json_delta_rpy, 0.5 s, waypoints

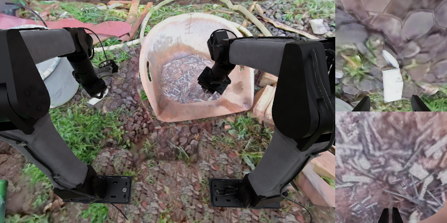R 372 -142 29, 6 7 -100, -55 -83 -9, 6. L 349 306 40, -10 12 -99, -69 -72 -1, 52. Camera 55 4 598, 36 2 -93, 3 -100 -1

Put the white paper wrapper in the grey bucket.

{"right": {"position": {"x": 0.2, "y": 0.7, "z": -3.7}, "rotation": {"roll": -0.1, "pitch": 0.4, "yaw": 0.0}, "grip": 0.00}, "left": {"position": {"x": -14.9, "y": 11.1, "z": -26.5}, "rotation": {"roll": 1.2, "pitch": 1.2, "yaw": -0.2}, "grip": 0.57}}
